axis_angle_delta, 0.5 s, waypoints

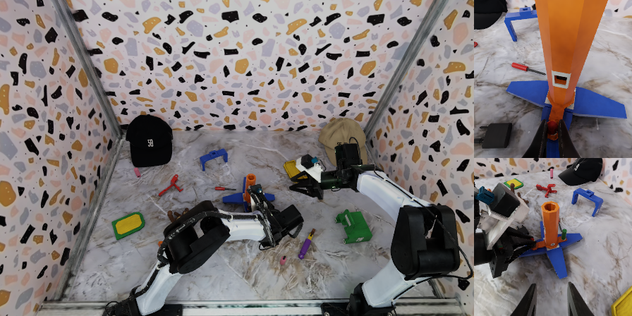R 354 -145 164, 23 84 -49, 97 -25 1, 30. L 331 -9 63, 82 26 -50, 30 -95 -1, 11. Camera -139 70 867, 65 -3 -76, -2 -100 3

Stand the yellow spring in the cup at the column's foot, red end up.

right position: 0.0 0.0 0.0
left position: 0.0 -0.1 -0.5; rotation: -0.05 0.94 -0.34 0.1; gripper: 0.0
